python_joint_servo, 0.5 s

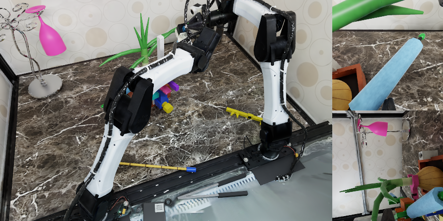R joints -4 126 117 -56 -79 26, 480 -174 262, 16 97 -18, -3 -17 -98, 0. L joints -60 129 118 -36 -47 -40, 397 -115 195, 86 0 -50, 0 -100 0, 0. Camera -237 166 730, 59 -21 -78, -34 -94 0
right.servo_j([-0.071, 2.193, 2.047, -0.973, -1.374, 0.461])
right.gripper.move(0.000)
left.servo_j([-1.051, 2.257, 2.055, -0.626, -0.827, -0.693])
left.gripper.move(0.000)

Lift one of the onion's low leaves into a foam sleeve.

left.servo_j([-1.045, 2.283, 2.122, -0.698, -0.850, -0.739])
